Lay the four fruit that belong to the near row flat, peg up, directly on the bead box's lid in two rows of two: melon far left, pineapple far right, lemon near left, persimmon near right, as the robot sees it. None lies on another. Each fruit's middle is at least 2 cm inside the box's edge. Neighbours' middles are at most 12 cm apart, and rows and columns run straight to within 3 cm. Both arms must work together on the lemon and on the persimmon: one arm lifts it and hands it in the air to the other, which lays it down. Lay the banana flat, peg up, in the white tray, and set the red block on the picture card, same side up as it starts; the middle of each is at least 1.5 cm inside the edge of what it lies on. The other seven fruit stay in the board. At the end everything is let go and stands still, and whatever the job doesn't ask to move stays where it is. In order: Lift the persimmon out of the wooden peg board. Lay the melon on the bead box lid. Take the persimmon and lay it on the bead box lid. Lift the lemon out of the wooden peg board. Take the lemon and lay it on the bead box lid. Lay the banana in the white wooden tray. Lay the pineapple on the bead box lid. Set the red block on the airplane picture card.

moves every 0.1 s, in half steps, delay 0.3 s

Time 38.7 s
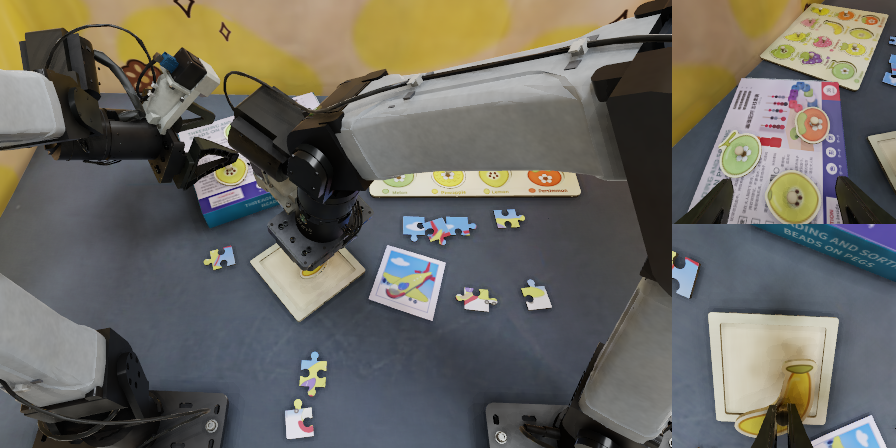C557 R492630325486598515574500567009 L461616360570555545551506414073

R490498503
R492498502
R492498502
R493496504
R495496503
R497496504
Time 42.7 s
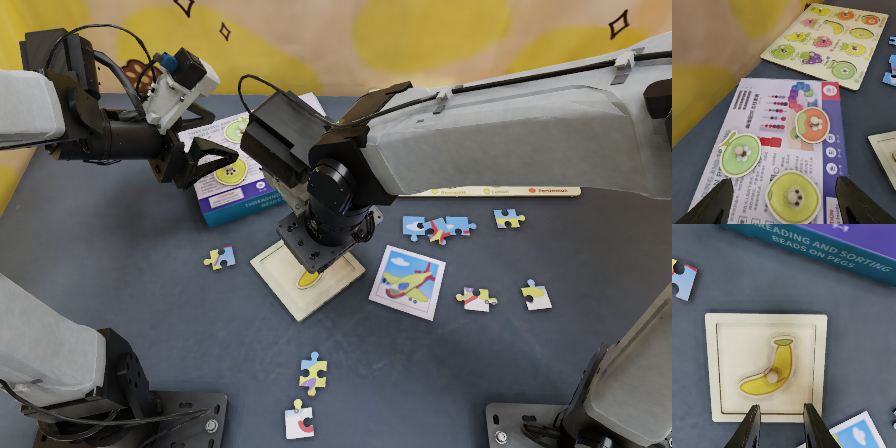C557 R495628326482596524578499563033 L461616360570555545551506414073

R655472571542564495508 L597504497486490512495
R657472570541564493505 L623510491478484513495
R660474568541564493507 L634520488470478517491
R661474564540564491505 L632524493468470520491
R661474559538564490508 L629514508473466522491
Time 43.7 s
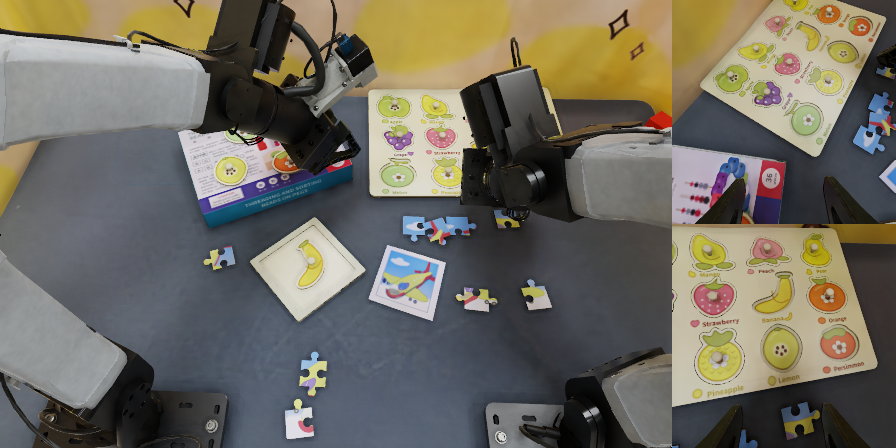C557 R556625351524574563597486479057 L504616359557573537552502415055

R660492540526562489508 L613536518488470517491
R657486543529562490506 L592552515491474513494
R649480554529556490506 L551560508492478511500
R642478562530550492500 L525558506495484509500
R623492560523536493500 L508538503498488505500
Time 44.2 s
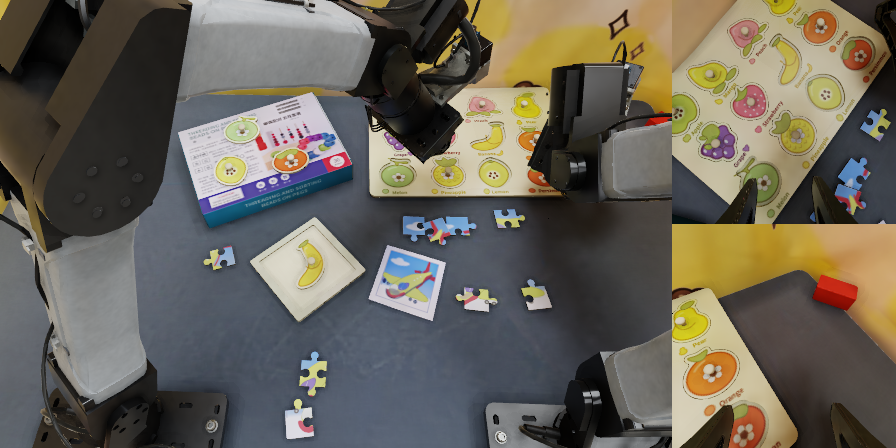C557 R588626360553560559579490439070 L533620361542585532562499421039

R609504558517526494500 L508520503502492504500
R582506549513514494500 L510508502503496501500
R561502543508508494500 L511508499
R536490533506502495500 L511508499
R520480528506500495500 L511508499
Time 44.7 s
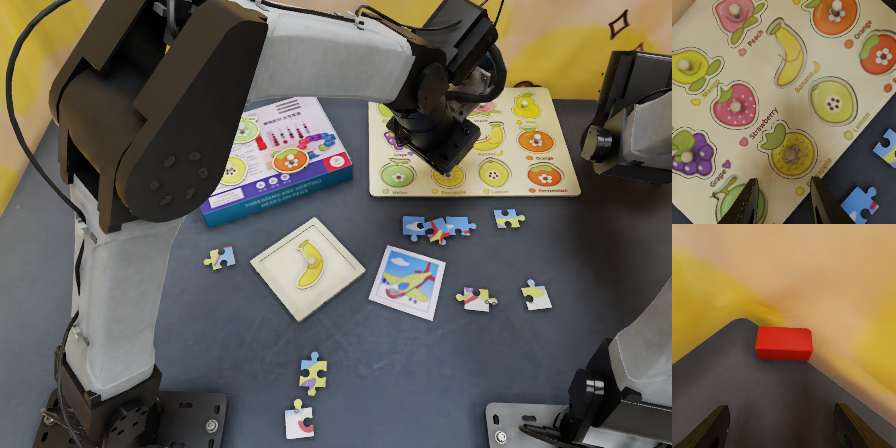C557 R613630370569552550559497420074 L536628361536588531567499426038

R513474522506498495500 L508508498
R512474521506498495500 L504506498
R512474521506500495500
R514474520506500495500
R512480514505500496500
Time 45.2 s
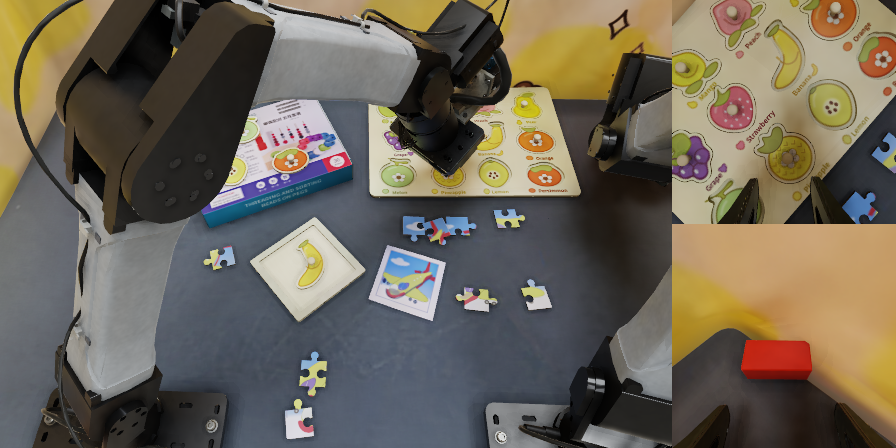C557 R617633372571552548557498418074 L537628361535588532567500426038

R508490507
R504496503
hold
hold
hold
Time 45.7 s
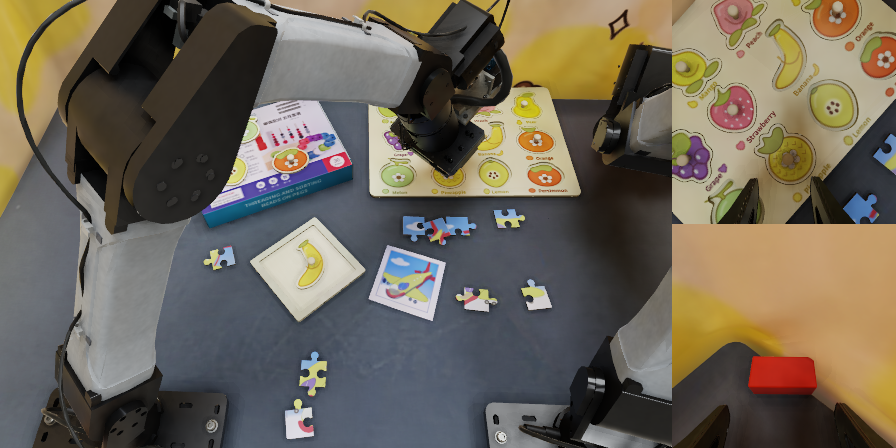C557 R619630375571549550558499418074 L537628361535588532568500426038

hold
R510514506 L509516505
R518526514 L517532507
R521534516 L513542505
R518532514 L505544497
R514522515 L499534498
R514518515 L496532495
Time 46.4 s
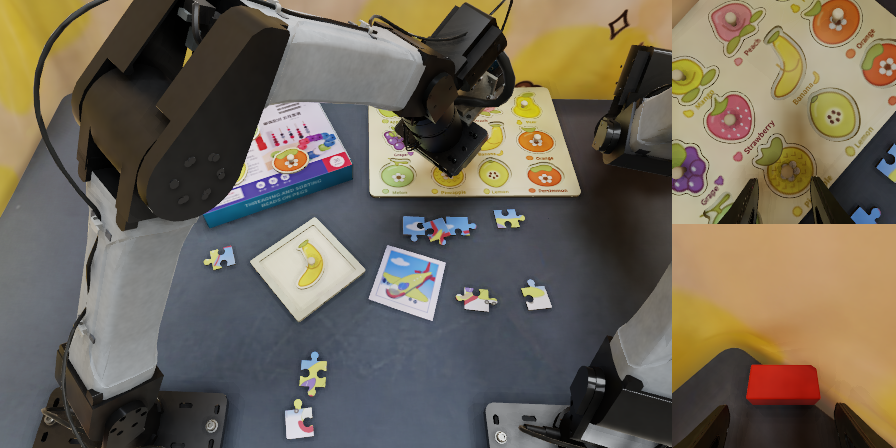C557 R621632376572548549557499418074 L540631363536587533568500426038

R512516514 L490528494
R511518513 L486526489495498504500
R506512508 L485524487495498504500
R501508506 L485522487495498504500
R497502504 L482524486496498506495
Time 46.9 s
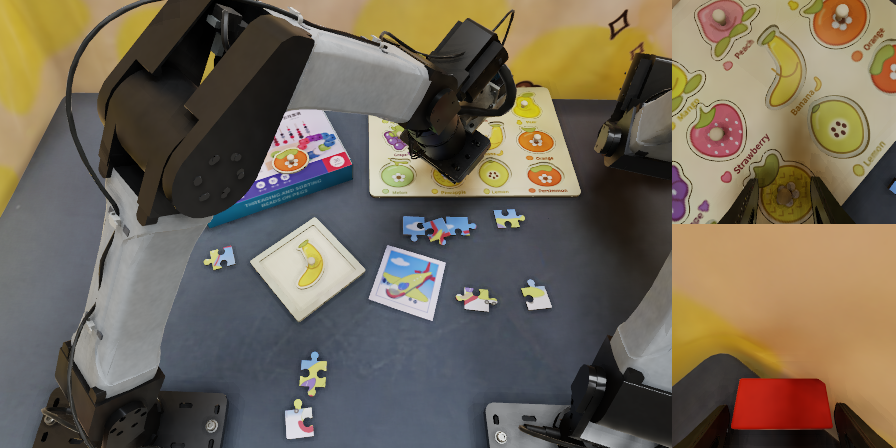C557 R625637379572549549557499418074 L542634364537586534567500426038

R497500504 L482524486495500507495
R496502502 L488518488495500504491
R496502502 L492510493497500504491
L493508495499500503491
L496504497498500501491
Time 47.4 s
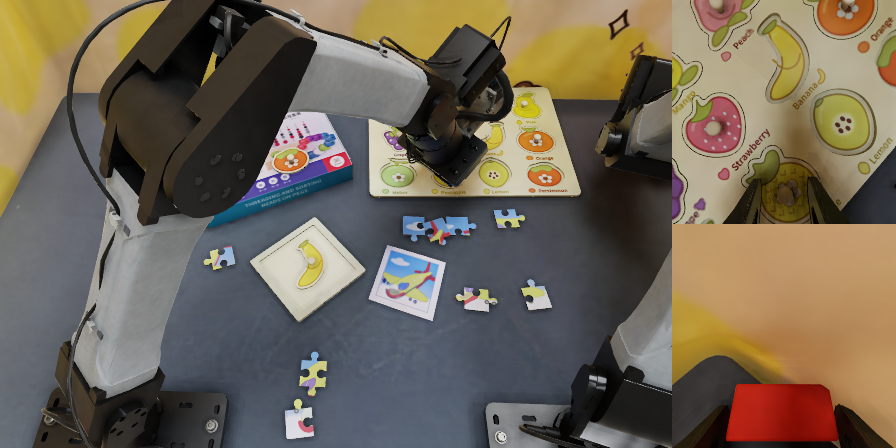C557 R626638379572549549557498418074 L541636363536587534568500427032

L498502496500500500491
L500498500500500500491
L500498500500500500492
L503496501500500500494
L503496501500500500495
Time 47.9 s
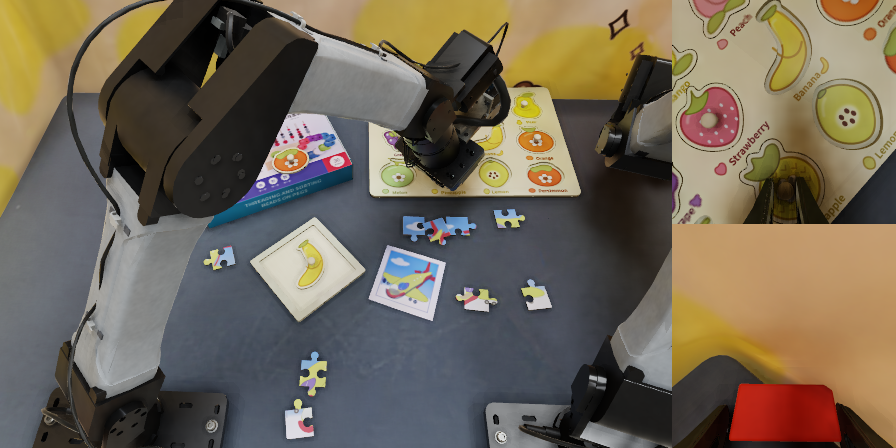C557 R625638380572549550558499418074 L540638363535588533568500427016

L503496501500500500495
L503496501500500500495
L503496501502500499495
R500502500500500500495 L503496501502500499506
R499502498500500500495 L503496501
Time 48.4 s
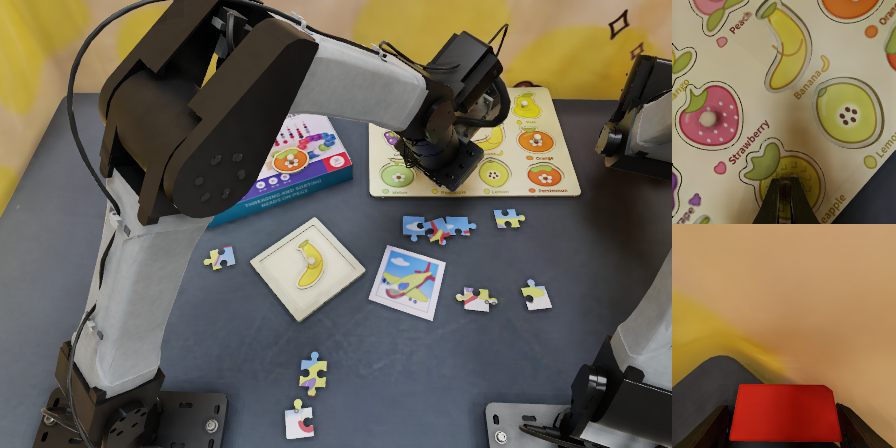C557 R625638380572549550558499418074 L540638362535588533568500427010

R499502498500500500491 L503496501
R499500498500500500491 L503496501
R499502498500500500491 L503496501
R499502498500500500491 L503496501
R499502498498500501491 L503496501
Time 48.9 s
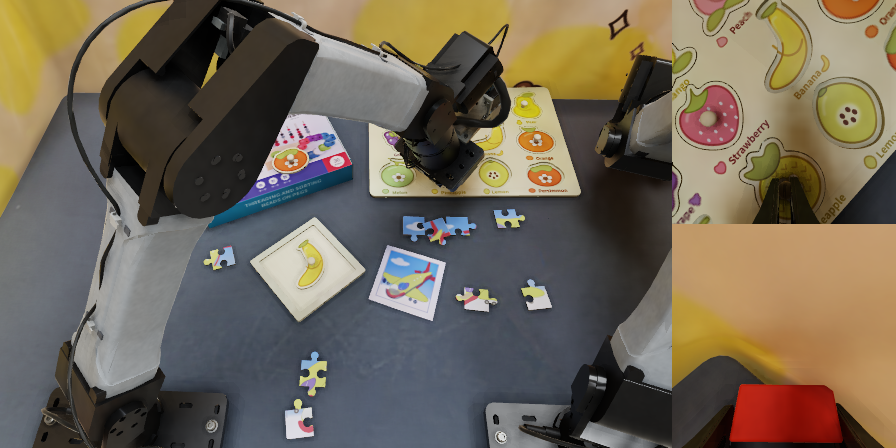C557 R625638380572549550558499418065 L540638362535588533568501427010

R499502498498500501491 L503496501
R499502498498500501495 L501496502
R499502498498500501495
R499502498498500501495
R499502498498500501506
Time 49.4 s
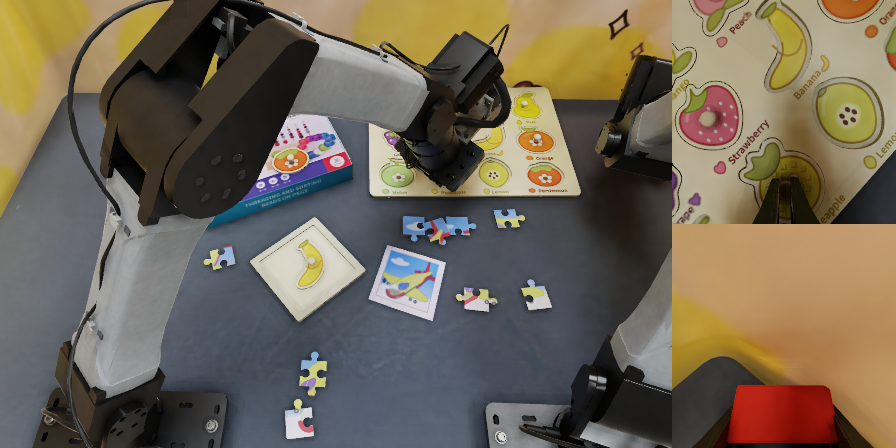C557 R625638380572548550558499418059 L540638362534588533568501427010

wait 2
R495480507504498498500 L506466504504500494500
R489458514510498497500 L509436509508500489500
R475440526513494496500 L512414510513500485500
R460420537520490495500 L512394512515500481500
R427420511520482495500 L512398510514500482500
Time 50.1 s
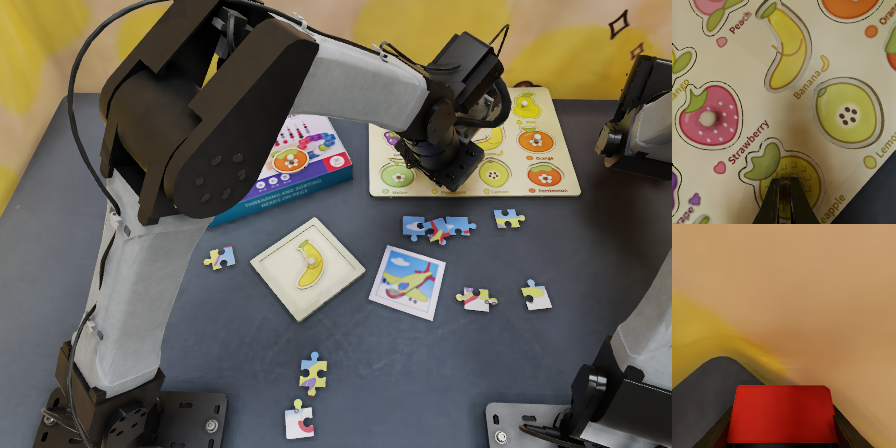C557 R625638380572549550558499418059 L540638362535588533568501427010

R405428475515478495500 L508414507513500485500
R386446440510476497500 L478436513506500490500
R374456428507472496500 L449448518502500495500
R369456424508472498500 L406458526500502500500
R369456424508472498500 L365470537497502504500
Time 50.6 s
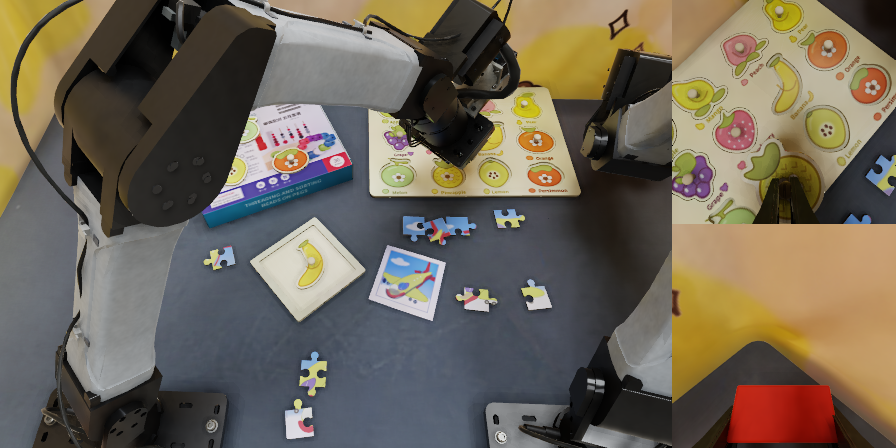C557 R613632378567547558565501424059 L541625364541582539568501427010

R379458426510476497500 L346480540495504507500
R388464426510480497500 L347482537494506505500
R399472427509484500500 L353482532495510504500
R406474430509488500500 L358482528497512504500
R412472434512490501500 L363490525497514504500
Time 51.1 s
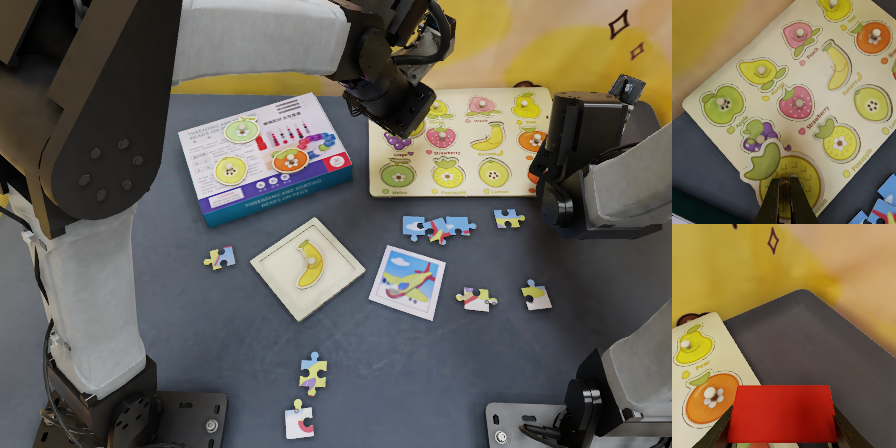C557 R584628361551548571582499443059 L520619371538584539571500430010

R415472435514492502500 L369496524496514502500
R419474435515494504500 L397522517498514501500
R419474435516496505500 L422540514500514500500
R420474437518496509500 L460554500499514498500
R418470442520498513500 L482564491496512500500
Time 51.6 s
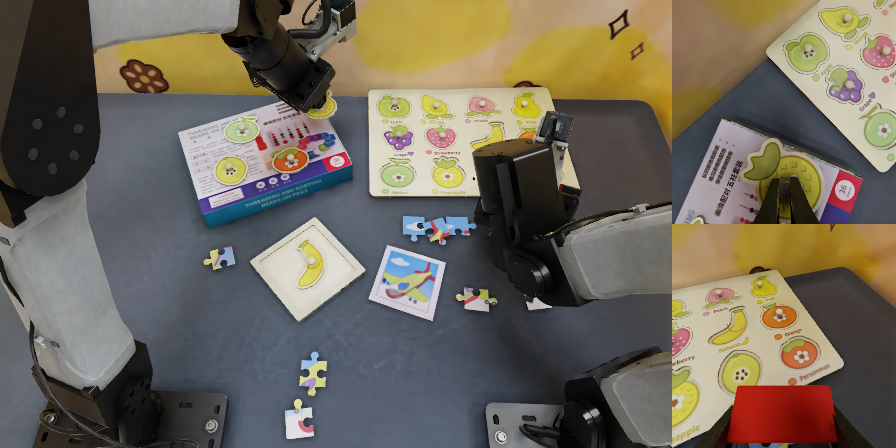C557 R560627346537551578592494461059 L490618380534588535572500431010

R413464449523498515500 L493564486493508499500
R401454457527498523500 L493560486491506500500
R398460461526498525500 L493544486493504499500
R397468459523498529500 L494534487493504499500
R408494467521500530500 L494528487493504499500
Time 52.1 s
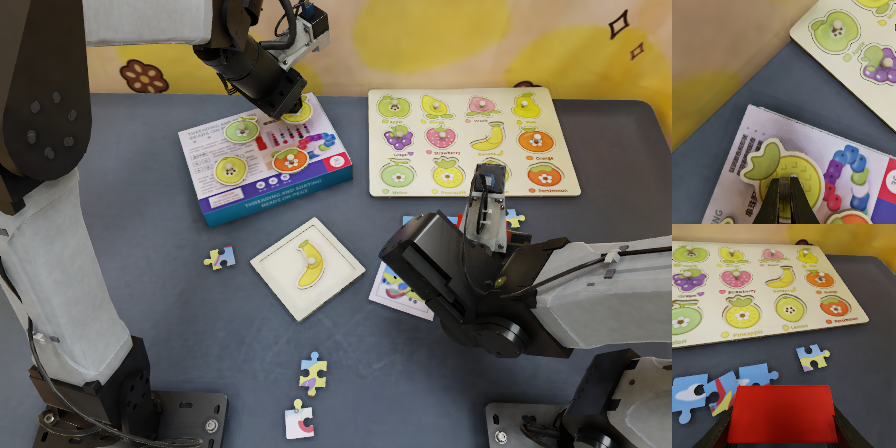C557 R542629329527553580596485477059 L483624382535587536569502428010

R420516473521502530500 L494526487493504499500
R449528487519506524500 L494526487492504497500
R468530498516506523500 L494526487492502497500
R477518507514506520500 L493522490493502499518
R487514506512504512500 L494512496497500499518
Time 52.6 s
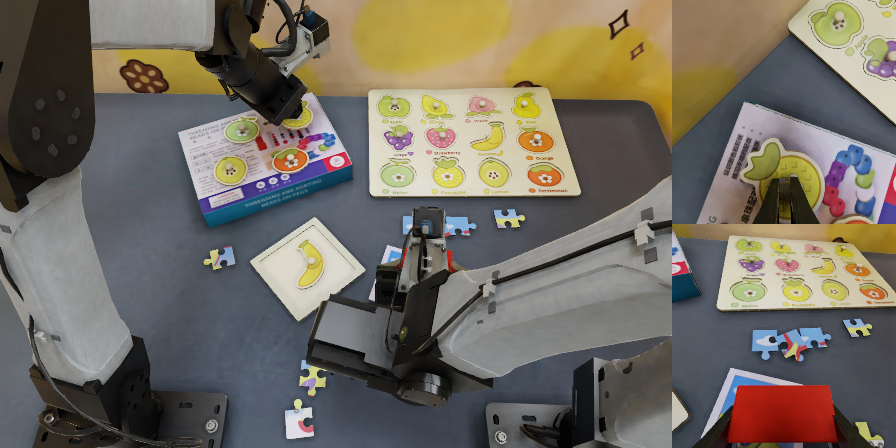C557 R526632319519551584598488485059 L483626382535587535568502427010

R494502505512502507500 L497504499499500498511
R495496504510502506500
R496496502507500505500
R496496502507500505500
R498496501507500505518
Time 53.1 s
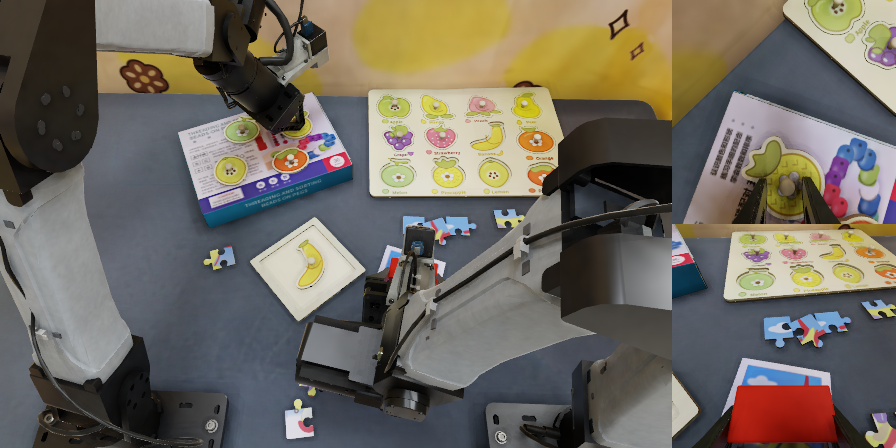C557 R523637320518549585598495482059 L483629380536588532568499427026

R498496501506500504518
R501496502505500502510
R502494504
R501496502
R501496502
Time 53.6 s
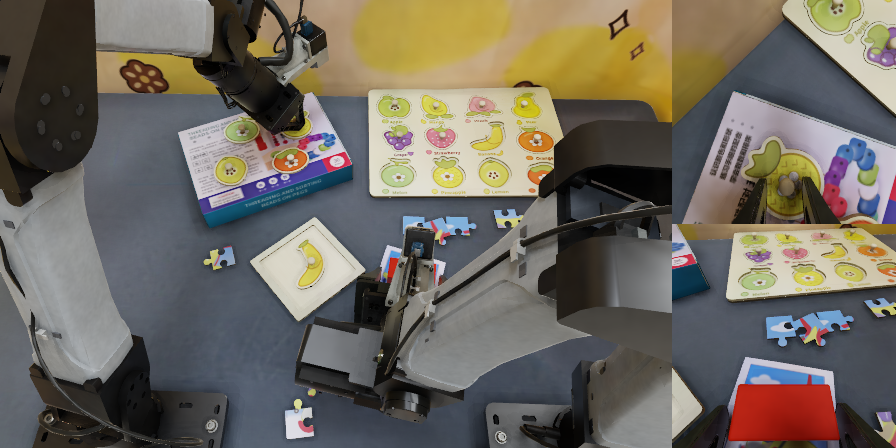C557 R522637319517549586598497482076 L483629380536587532568499426026

hold
hold
hold
hold
R498484492 L500478504506500499500
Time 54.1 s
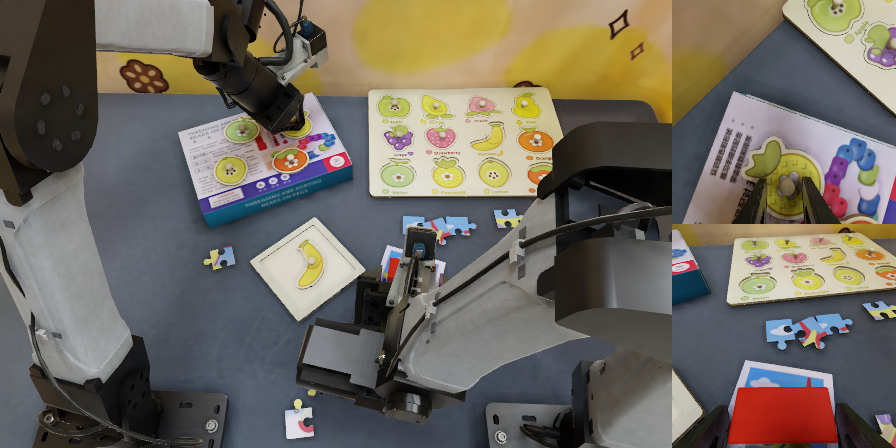C557 R522637320517547587598498482076 L483629380536587532568499426026

R497468484 L501456506511500499500
R489438481501502506500 L502434508514500497500
R471412487504502518500 L500412509516500497500
R465392493489494523500 L494384492513496498500
R470384497475486521500 L490362480510492502500
R474390497451472513500 L478354451505480506500
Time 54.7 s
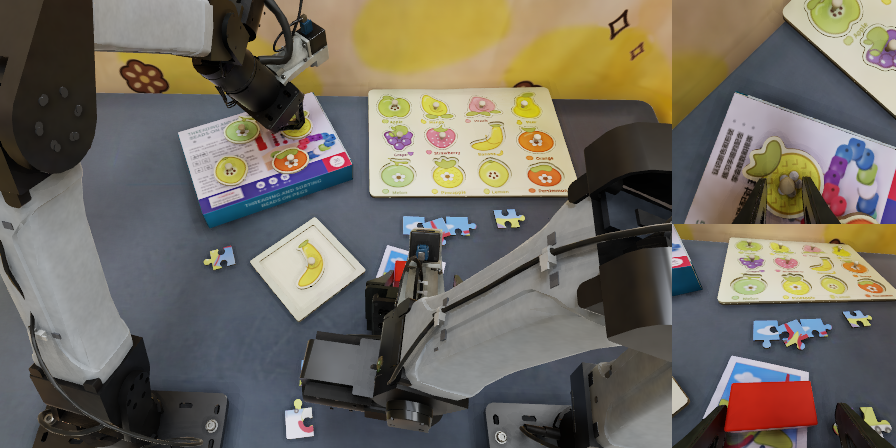C557 R526632317520547586598489483076 L482628380536587533568499426026

R479408494436460500500 L466356426503470510500
R482426486426448494500 L461376412499466512500
R476438478422440491500 L464400413497466513500
R472446476427440496500 L473430431498472510500
R467450474432440502500 L477448449499478507500
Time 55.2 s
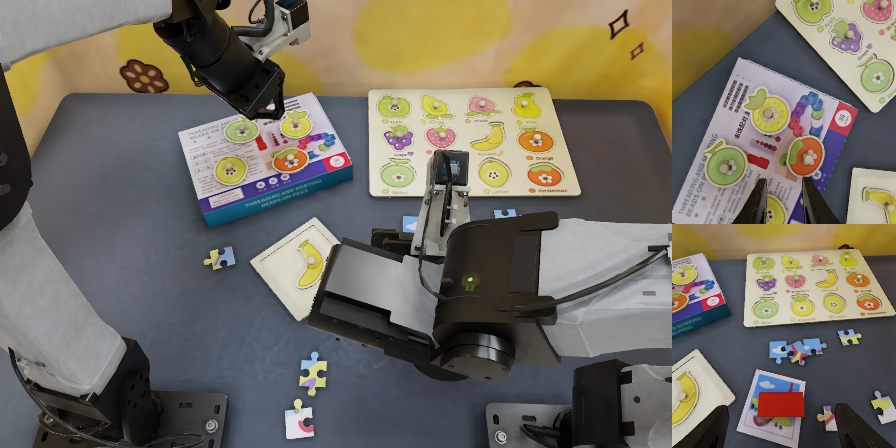C557 R525609317509564576600497491076 L477610366530591528574497433026

R467458474445450507500 L487464473503484505500
R466466476457456508500 L493474486504490505500
R471478481471468510500 L499478494506494504500
R474482488483478511500 L499478494505498502500
R480484490491486509500 L501478493505498502500
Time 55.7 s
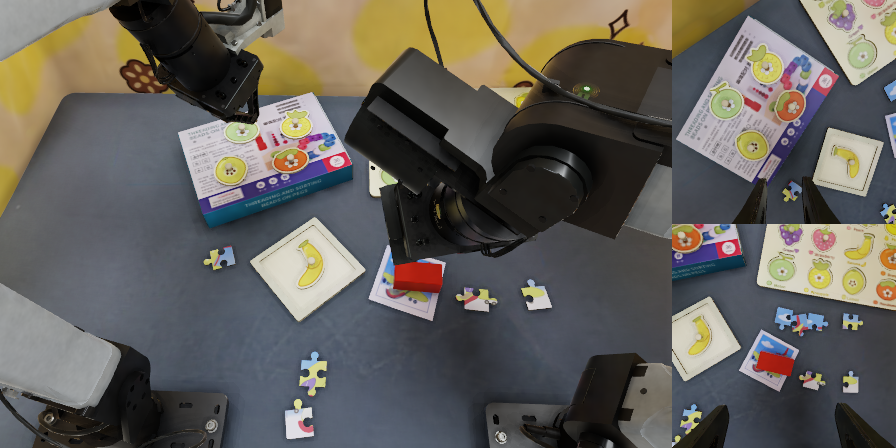C557 R525600315499590544598493517076 L472600355522594527582497444026

R481484494494490510500 L502478495505498502500
R485482496495492509500 L501478497507500501500
R486482498497494508500 L500484500
R488486499498496505500 L501490502
R495492498 L501494502
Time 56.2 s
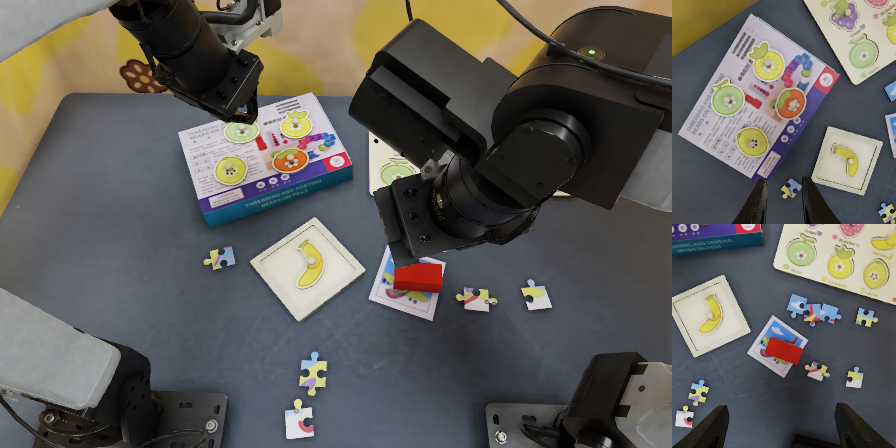C557 R523599314494593536596496527076 L472599354521594528583498445026

R497496499 L501496502
L502496504
L502496504
L502496504
L502496504
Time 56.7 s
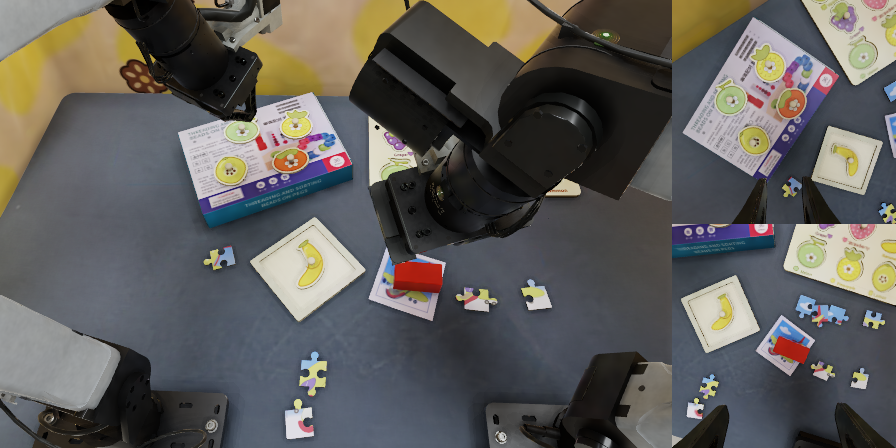C557 R521597313490593535596499529076 L472598353520594529583499445026

L501498502
hold
hold
hold
hold
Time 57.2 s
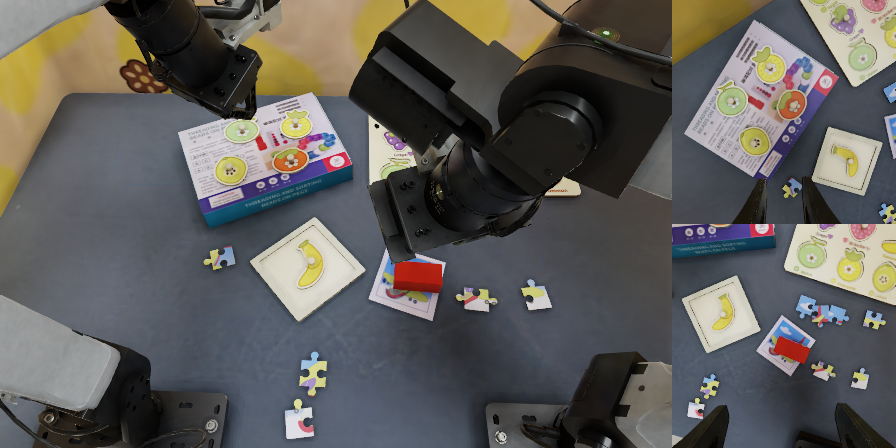C557 R521597313490593535596499529076 L472597354520593530583499445026

hold
hold
hold
hold
hold
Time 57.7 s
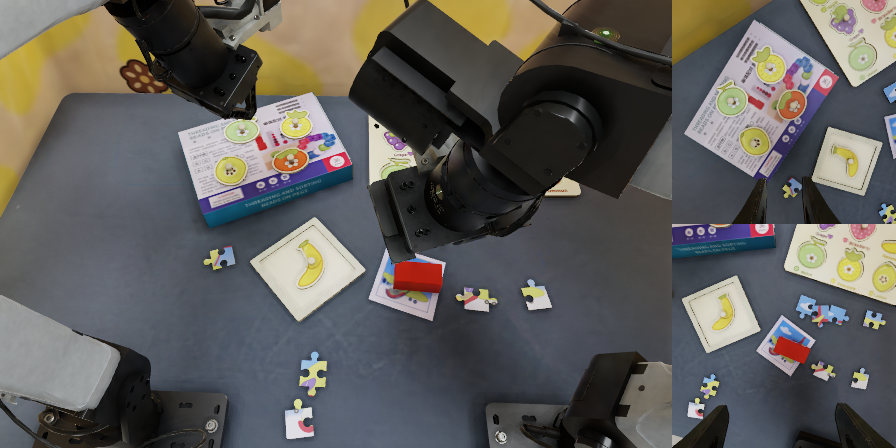C557 R521597313490593535596499529076 L472597354520593530583499445026

hold
hold
hold
hold
hold
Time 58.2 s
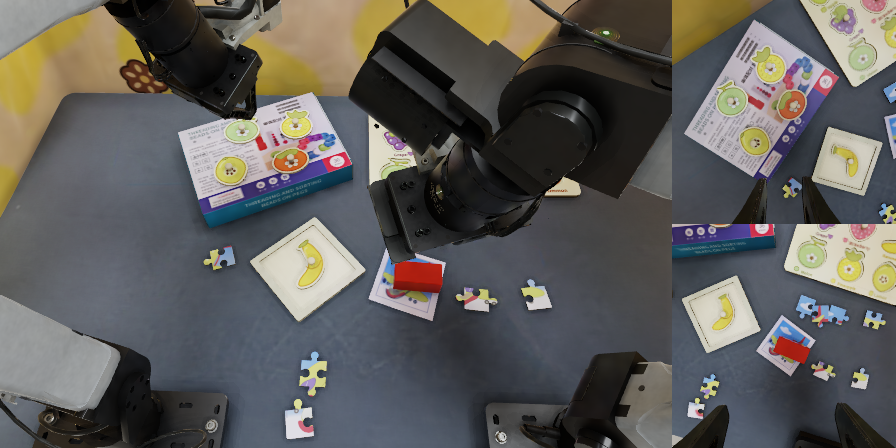C557 R521597313490593535596499529076 L472597354520593530583499445026

done
